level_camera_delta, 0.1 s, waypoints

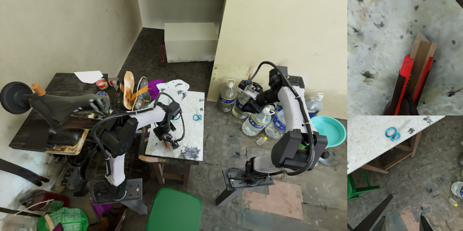R 315 679 502, -39 87 30, 63 2 78, 34. L -69 868 449, -3 100 1, -84 -2 -55, 0. Camera 905, -2 83 56, 100 3 0

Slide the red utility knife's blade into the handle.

R500500500500500500501 L489513508498499503500
